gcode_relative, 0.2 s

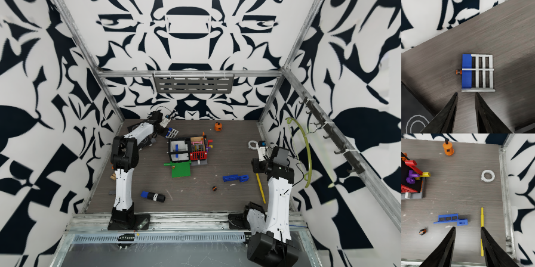R 237 -350 208, 62 3 -79, 7 -100 1, 43. L 558 200 72, 51 -9 -85, -42 -89 -16, 33. Camera -129 -46 891, 63 -2 -77, -1 -100 1

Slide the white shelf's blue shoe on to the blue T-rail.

T2 G91 G1 X7.6 Y-1.4 Z-9.7 A0.0 B-0.1 C0.4 S28.9
